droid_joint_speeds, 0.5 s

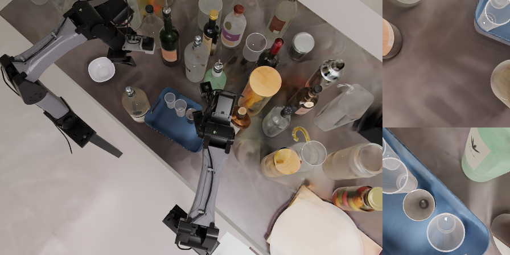R joints 28 92 93 -64 -11 -23, 321 -100 231, 28 38 -88, 81 -59 0, 55. L joints -11 91 99 -82 18 45, 310 202 251, 20 -34 -92, -85 -52 1, 54. Camera 82 -225 1218, 17 13 -98, 65 -76 1

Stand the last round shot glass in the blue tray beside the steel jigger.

[0.00, 0.00, 0.00, 0.00, 0.00, 0.00, 0.41, 0.00, 0.00, 0.00, 0.00, 0.00, 0.00, 0.42]
